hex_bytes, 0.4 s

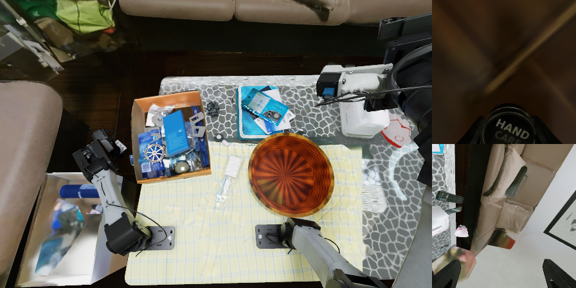R 281 270 264, 14 41 90, -30 -85 44, 92. L -542 1103 351, -23 95 19, 65 0 76, 54. Camera 736, 1 94 34, 100 -1 0

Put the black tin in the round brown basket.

8008008008008008000007F8801802800800800DCF
